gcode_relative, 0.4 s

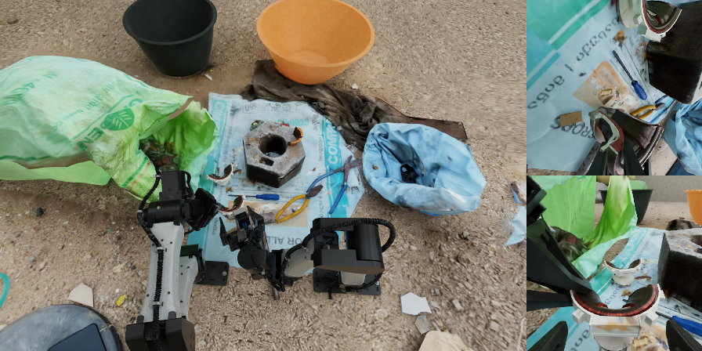R 148 116 113, 87 47 -12, 47 -88 -1, 84. L 166 173 123, 44 -44 -78, 64 -45 62, 14. Camera -159 35 894, 50 1 -87, 6 -100 2

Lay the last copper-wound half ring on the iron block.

T1 G91 G1 X-0.4 Y0.5 Z-1.4 A0.2 B0.1 C-0.3 S84.4
T2 G91 G1 X0.0 Y0.0 Z0.0 A0.0 B0.0 C0.0 S0.0
